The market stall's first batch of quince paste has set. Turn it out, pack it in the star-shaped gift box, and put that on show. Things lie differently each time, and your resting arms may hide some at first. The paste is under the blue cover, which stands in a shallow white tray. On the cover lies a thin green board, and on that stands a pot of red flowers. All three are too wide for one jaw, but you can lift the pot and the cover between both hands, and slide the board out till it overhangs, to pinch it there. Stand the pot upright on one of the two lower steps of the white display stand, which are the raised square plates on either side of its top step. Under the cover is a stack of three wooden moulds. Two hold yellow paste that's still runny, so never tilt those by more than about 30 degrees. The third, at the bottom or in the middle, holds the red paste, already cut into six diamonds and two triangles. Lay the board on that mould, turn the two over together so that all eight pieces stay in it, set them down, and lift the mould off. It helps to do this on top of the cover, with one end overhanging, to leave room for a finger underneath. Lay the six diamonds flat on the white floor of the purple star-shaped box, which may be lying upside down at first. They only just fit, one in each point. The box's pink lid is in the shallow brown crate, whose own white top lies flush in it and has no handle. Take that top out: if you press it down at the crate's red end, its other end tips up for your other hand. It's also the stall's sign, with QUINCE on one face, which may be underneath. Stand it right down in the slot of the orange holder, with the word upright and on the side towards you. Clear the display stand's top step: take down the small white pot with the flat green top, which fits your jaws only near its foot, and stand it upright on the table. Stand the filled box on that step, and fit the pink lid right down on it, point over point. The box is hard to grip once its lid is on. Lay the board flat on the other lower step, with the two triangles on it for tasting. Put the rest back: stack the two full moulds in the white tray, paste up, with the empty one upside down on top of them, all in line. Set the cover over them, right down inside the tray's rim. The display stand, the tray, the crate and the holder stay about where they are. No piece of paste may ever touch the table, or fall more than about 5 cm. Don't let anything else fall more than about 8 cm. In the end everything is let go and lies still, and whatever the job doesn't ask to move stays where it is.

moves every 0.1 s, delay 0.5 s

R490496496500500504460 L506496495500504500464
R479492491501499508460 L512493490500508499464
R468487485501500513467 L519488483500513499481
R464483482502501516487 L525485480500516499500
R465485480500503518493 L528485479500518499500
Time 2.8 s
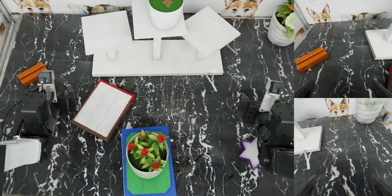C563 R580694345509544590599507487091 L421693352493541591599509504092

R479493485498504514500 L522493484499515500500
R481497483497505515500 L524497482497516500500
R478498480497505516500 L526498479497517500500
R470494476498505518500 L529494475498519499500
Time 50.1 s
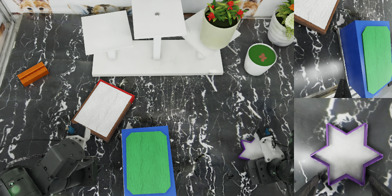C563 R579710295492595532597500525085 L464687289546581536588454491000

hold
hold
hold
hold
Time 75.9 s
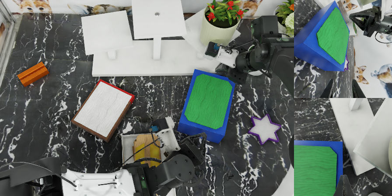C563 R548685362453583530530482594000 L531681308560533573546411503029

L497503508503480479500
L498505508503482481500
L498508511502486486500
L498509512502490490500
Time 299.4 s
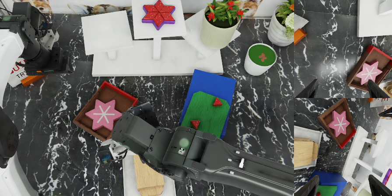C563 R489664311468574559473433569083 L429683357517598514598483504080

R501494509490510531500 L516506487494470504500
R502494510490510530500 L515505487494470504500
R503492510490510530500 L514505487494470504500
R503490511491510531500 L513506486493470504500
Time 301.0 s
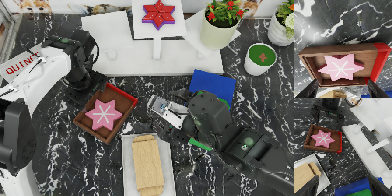C563 R504663320442556559548464580083 L451696340513599495556497583080

L499510498499498504500
R501502501 L499508497499498504500
R501502500 L498506497498499504500
R501502500 L498506497498499504500
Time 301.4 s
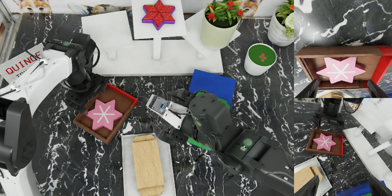C563 R502662320438552559548466581083 L451698340514599495553497585080

R501502500 L498506497498499504500
R501502500 L497505497498499504500
R501502500 L497503498499499503500
R501502500 L496502498
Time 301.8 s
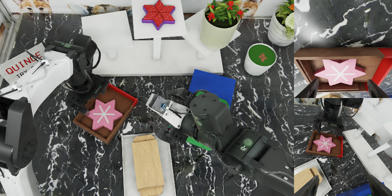C563 R502662320437551559548466581083 L452700340514599495552497585080

R501502500 L496501498
R501502500 L497501499
R501502500
R501502500
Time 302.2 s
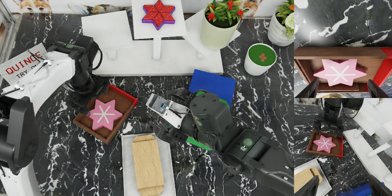C563 R502662320437551559548466581083 L452701340513599494551498586080

R501502500
hold
hold
hold
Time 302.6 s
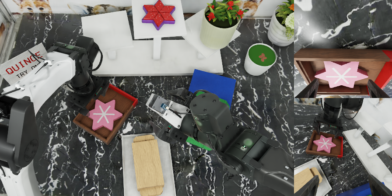C563 R502662320437551559548466581083 L451701339511599494551500586080

L499505499
L498511499
L498510500
L499511503
L500511505
L499512504
L499510504
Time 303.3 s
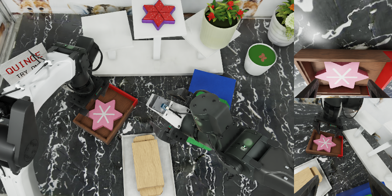C563 R502662320438552559548467581083 L451702338511599493551501586080

L500508505
L500508506
L499510505
L499511504
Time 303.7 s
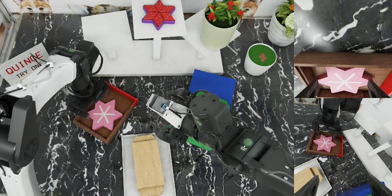C563 R502662320438552559548467581083 L451705338511599492551501586080

L499508504
L499505505
L499503505
L499502504
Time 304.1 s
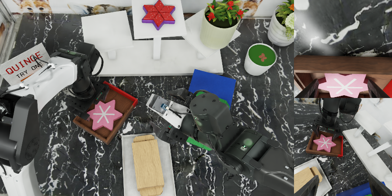C563 R502662320438552559548467581083 L451707338511599492551501586080

L499502503
L499502502
hold
hold
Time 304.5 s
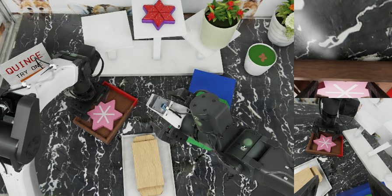C563 R502662320438552559548467581083 L451709338511599493551501586080

hold
hold
L500488499
L500476499
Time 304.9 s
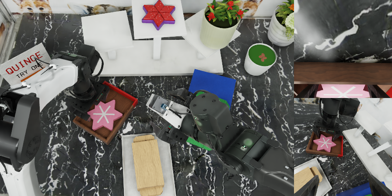C563 R502662320438552559548467581083 L451710339511599494551500586080

L503478498
L508480499501501500500
L507489498
L506494500
L505496501
